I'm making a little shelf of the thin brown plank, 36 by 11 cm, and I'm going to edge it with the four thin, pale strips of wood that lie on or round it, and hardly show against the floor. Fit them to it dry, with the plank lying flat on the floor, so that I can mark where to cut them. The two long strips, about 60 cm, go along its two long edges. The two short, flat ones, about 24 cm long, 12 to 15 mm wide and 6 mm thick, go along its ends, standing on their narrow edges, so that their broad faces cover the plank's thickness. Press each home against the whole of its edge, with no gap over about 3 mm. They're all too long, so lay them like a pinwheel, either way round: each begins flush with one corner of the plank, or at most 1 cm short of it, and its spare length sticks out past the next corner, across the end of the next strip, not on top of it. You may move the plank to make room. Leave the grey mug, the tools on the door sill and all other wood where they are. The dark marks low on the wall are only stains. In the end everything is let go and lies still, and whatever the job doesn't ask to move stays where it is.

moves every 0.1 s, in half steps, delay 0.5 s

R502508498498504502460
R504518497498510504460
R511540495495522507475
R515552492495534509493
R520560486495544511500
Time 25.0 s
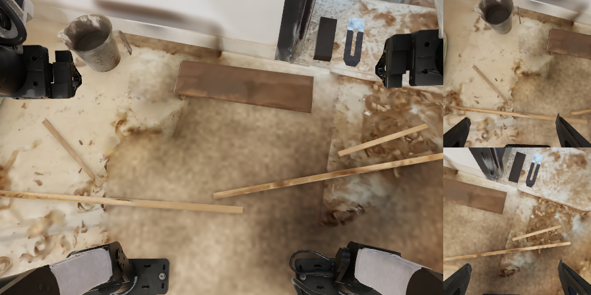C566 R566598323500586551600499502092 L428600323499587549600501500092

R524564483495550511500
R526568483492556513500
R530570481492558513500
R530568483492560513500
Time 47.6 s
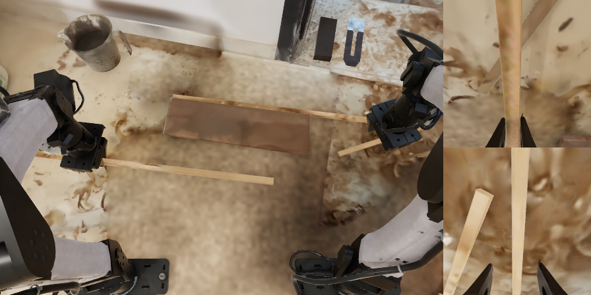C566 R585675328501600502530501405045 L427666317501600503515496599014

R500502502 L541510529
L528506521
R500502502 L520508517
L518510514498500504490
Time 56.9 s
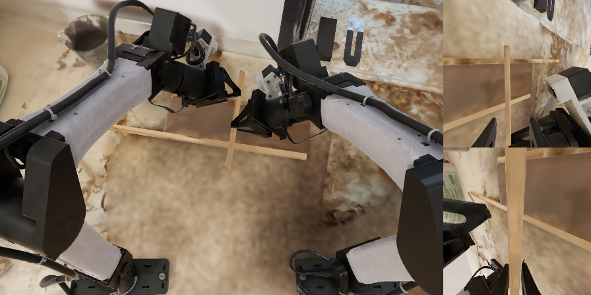C566 R500649327428569512568573489011 L501644341569570518572432488034

R493488495 L499518488
R494490497 L501514490
R496492498 L501510494
R498494500 L500506498
R500494500
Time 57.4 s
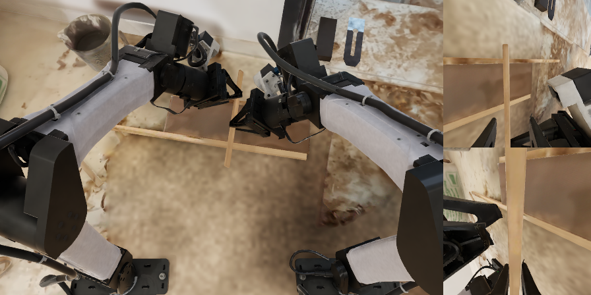C566 R499649327428568511567573489011 L501645341569571517573432489034

R500496500
hold
hold
hold
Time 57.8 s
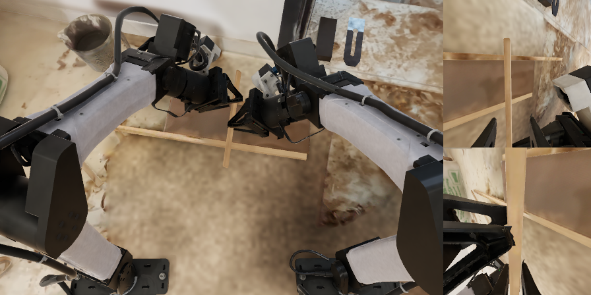C566 R499648326427567510566574490011 L501647340568572516573433489034

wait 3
L500500500500500500466
L500498500500500500466
L500498500500500500488
L502496498
L502496498
L502496498
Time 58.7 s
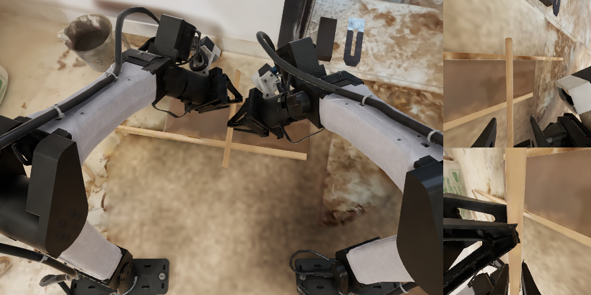C566 R499648326426567510566574490011 L501647340568572516574433490009

L502496498
L502496498
hold
L502496498
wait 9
R500500500500500500535
R500500500500500500535
R500500500500500500524
L495500505
L493502505
L493502505
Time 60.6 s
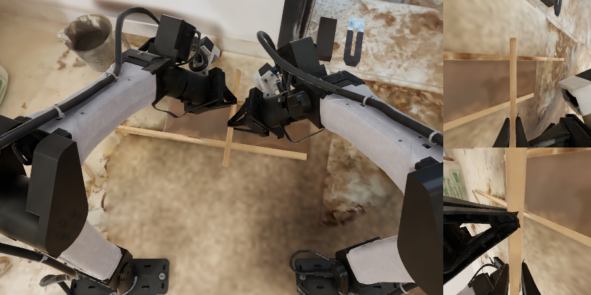C566 R499648326426567510566574490033 L501647339568571516573433490005

L493502505
L493502505
R504500500 L493502505
R506496501 L496500503
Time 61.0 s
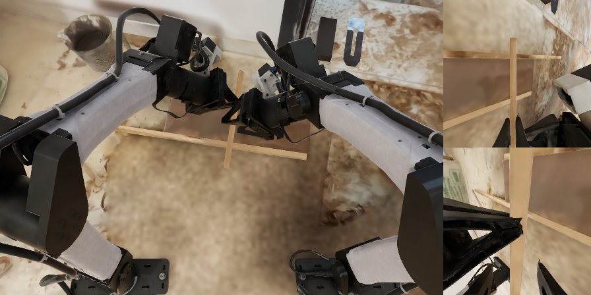C566 R499648326426567510566574490045 L502647339569571515573432489005

R508494499
R512490497 L489504511501500506496
R515486496 L478510519503500510496
R516484500 L461516542508500519496
R516482504 L444526562509500525496
R513482506 L440532563509500527496
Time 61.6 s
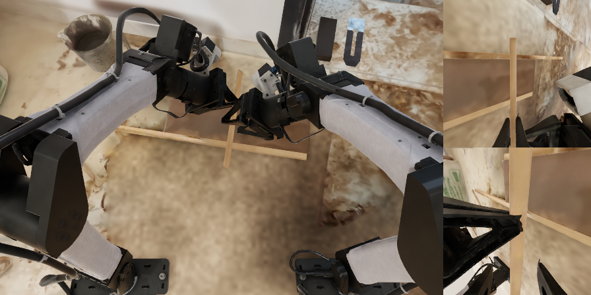C566 R499647326427567510566574490045 L501647339568572515574433490005

R513482508 L436536565511502529496
R513480508 L434534567512504532496
R513480508 L429536570512504534496
R511482507 L445530556509504527496
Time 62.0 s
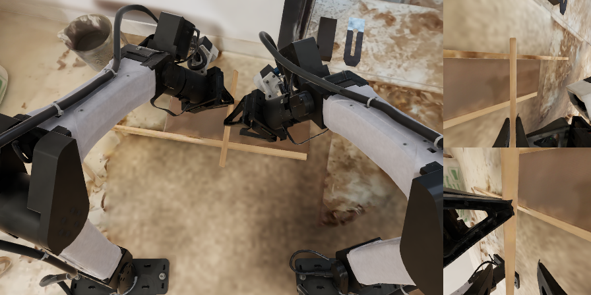C566 R500647324427567509567574490045 L497648342562577516578439491005

R511484507 L443532554509504529496
R511484507 L439534557508504531496
R511482505 L428538566508502533496
R509482507 L439534553507502527496
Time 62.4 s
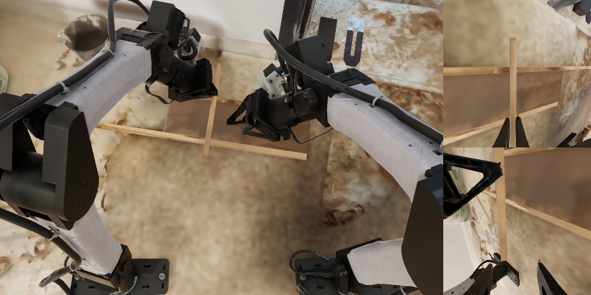C566 R502645324427568509567574490045 L487653351550585518587451490005

R511480507 L439534551507502529496
R513482508 L437536555504504531496
R515480506 L430538560506502533496
R513482506 L438536549505502529496
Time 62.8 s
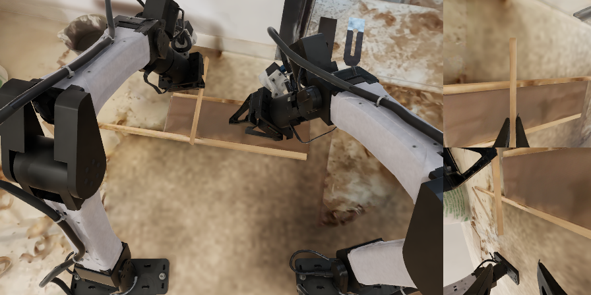C566 R503644324427567509567574490045 L478658360536591521593466488005

R513480506 L445534540503502527496
R515478506 L453530537503502523496
R517478506 L456530535502502520496
R515478506 L458530529502500518496
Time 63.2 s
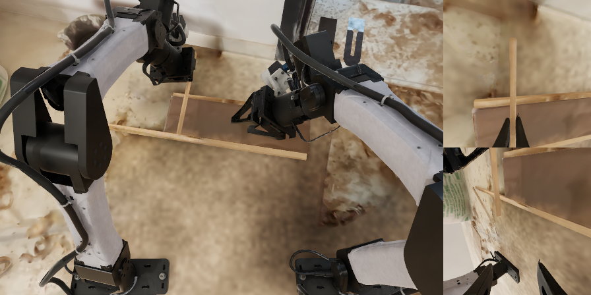C566 R504643324427567509567574490045 L470662367524594524597479487005

R511482505 L463528526502500516496
R509484505 L467524522500500514496
R509486507 L473520523501500510496
R511484507 L475520523501500510496
